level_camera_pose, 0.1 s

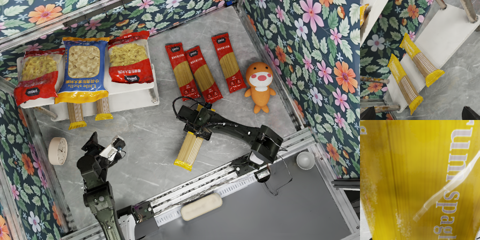R 74 1423 220, -6 100 -5, 92 4 -38, 72. L -283 1202 151, -2 54 84, 67 63 -39, 86. Camera 1524, 0 98 19, 100 0 0
R519856305494600495592504462072 L429800288498554584567563461086

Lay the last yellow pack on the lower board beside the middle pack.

R507845303498600498588500452052 L443804283507558581580545461089
